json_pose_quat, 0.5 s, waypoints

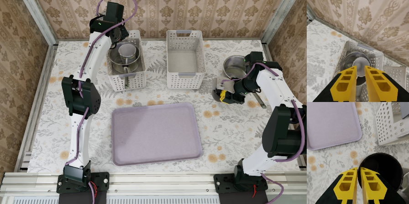R 312 -253 132, 11 44 -89, 99 -12 6, 6. L 583 194 209, 66 8 -75, 41 -87 27, 17. Camera -161 28 956, 48 0 -88, 0 -100 0
{"right": {"position": [0.312, -0.253, 0.132], "rotation": [0.131, -0.724, -0.649, -0.193], "gripper": 0.006}, "left": {"position": [0.583, 0.194, 0.209], "rotation": [0.053, 0.902, 0.247, 0.351], "gripper": 0.017}}

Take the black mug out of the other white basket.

{"right": {"position": [0.314, -0.259, 0.093], "rotation": [0.140, -0.723, -0.650, -0.187], "gripper": 0.000}, "left": {"gripper": 0.016}}
